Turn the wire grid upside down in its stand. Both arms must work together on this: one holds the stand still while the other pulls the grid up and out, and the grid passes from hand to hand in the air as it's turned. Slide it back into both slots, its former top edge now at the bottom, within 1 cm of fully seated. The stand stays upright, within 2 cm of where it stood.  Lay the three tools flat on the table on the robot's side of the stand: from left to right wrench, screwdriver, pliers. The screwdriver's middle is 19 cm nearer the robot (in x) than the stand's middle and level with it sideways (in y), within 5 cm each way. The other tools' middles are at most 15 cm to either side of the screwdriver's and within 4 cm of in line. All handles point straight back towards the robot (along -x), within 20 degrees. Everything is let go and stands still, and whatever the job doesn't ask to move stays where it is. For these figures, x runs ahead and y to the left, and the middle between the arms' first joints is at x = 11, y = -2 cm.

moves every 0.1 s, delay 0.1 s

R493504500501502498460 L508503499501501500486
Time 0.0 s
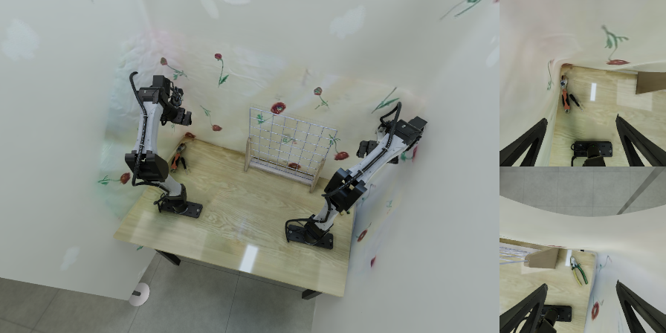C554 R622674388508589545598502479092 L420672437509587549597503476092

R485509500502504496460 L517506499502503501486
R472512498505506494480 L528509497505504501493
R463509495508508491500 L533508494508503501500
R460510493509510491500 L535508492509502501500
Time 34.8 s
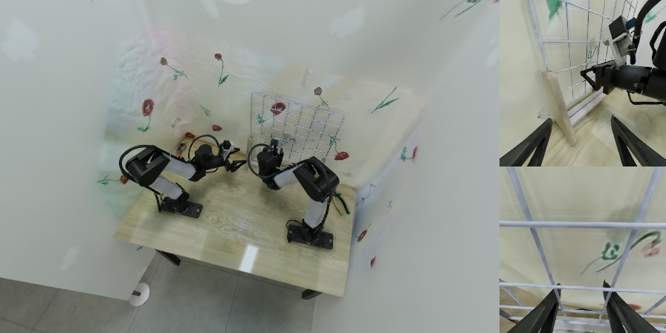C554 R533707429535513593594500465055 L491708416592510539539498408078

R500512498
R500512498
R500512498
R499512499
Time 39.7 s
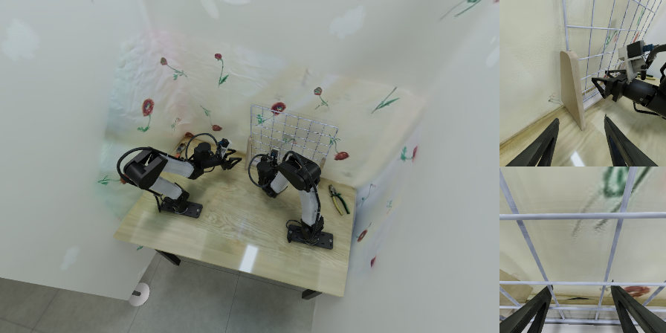C554 R534724427538514592592500462077 L484714422586523546549493413059

R487489480500497499500 L475507521493491506500
R487485479501497499500 L477507518494492506500
R493476476500496500507 L476504518494492505500
R499471473498495500507 L473505519493492506500
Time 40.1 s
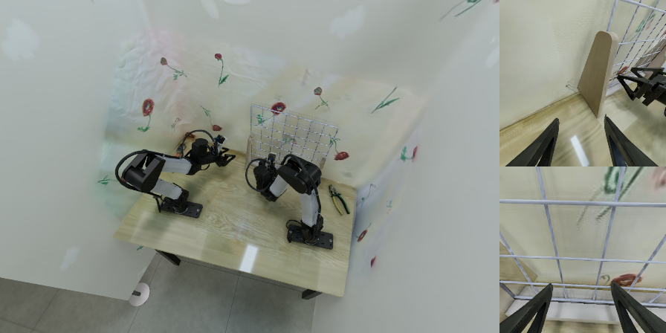C554 R532725420536516592593494464081 L474720430576537554562488422059

R500468475499495502500 L475505517494493505500
R507467478497493505500 L477502514495494505500
R516472479493492504500 L476503512494494506500
R520471478491490506500 L473504513494493506500
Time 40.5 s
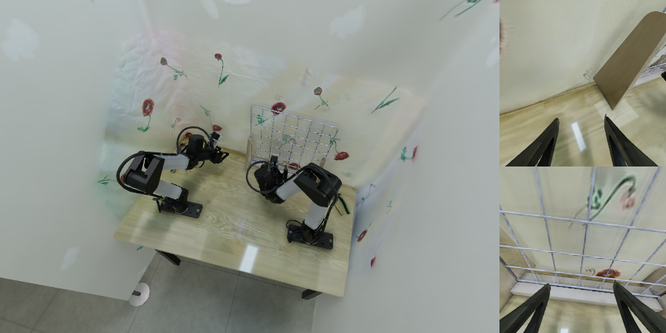C554 R537718410534524591594487468084 L463724435565550557572485432059

R519478481491489508500 L472501514495493506500
R522487482489489509500 L471502513495493506500
R523494481487489508500 L471503512494492506500
R512495488491490507500 L480502509496495504500
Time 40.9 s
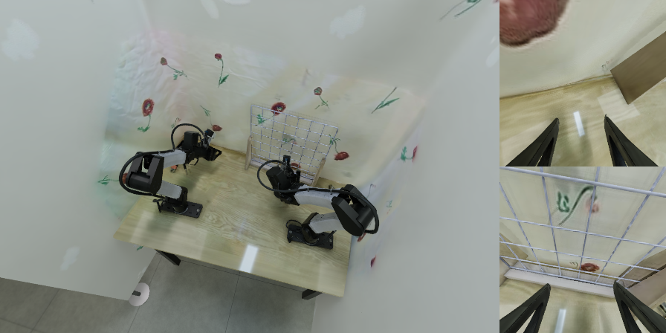C554 R548714403530535589595486473084 L454726439556559559579485440059

R509497487492489508500 L479503509496495505500
R515504483488489506500 L474506508493494506500
R521504479486489506500 L468507509492492508500
R510500486491488506500 L476505508495494506500
